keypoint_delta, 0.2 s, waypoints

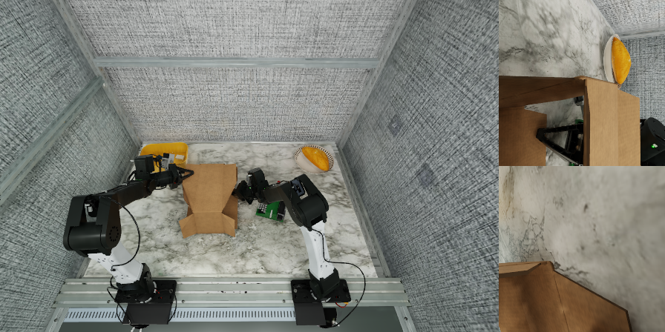R -69 860 531, -73 60 31, 56 80 -22, 0. L -248 715 543, 79 34 51, 40 -92 0, 2. Camera 873, 0 78 63, 100 0 0

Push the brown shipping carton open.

R505507498506508499506507498 L501502492502502494506494494
